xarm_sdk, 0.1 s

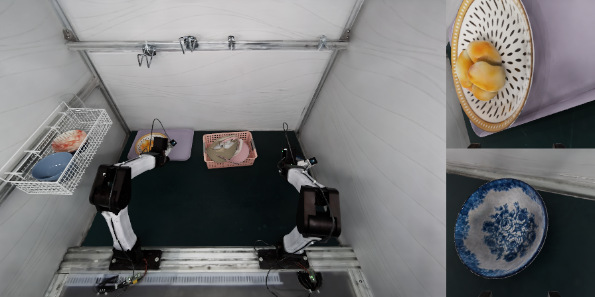R 379 -427 99, 47 -54 -70, -88 -35 -33, 37. L 492 306 85, 63 39 -67, -37 -61 -70, 46. Camera -126 -53 883, 64 -1 -77, -1 -100 0
right.set_servo_cartesian([378.8, -427.3, 99.2, -155.0, -39.5, -85.0])
right.set_gripper_position(358)
left.set_servo_cartesian([492.5, 306.4, 84.9, -133.7, -14.2, -45.4])
left.set_gripper_position(443)

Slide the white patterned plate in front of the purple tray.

right.set_servo_cartesian([374.8, -439.6, 103.5, -155.5, -38.2, -91.1])
right.set_gripper_position(348)
left.set_servo_cartesian([502.3, 303.8, 85.9, -132.6, -6.5, -47.8])
left.set_gripper_position(435)
